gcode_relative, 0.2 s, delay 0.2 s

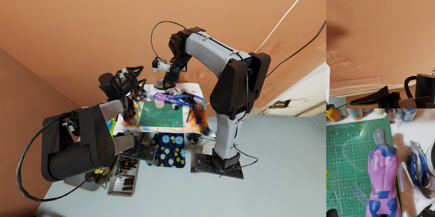R 339 82 204, 0 49 -87, 100 -4 -2, 79. L 338 208 262, 85 -52 7, -13 -9 99, 84. Camera -81 -1 548, 57 17 -80, 17 -98 -9

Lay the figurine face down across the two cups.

M2
